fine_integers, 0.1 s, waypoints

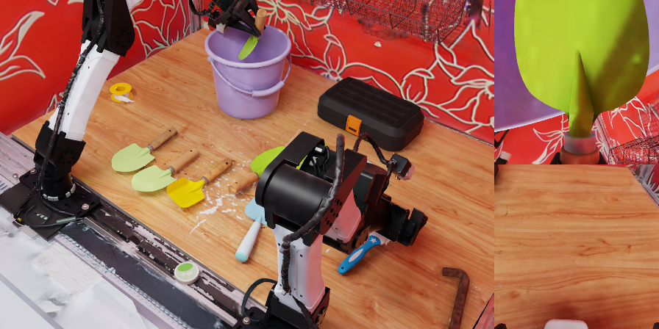R 351 -318 69, 88 -19 -44, -15 -98 13, 92. L 512 166 232, 34 -64 -69, 93 12 35, 20. Camera -440 -563 856, 59 47 -66, 63 -78 1
35141,-31769,6877,25157,-898,15469,9180,51175,16566,23196,16745,16459,-2939,2039

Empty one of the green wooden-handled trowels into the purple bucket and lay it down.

35146,-31772,6880,25159,-917,15475,9180,51604,16277,24457,16422,15985,-3045,872
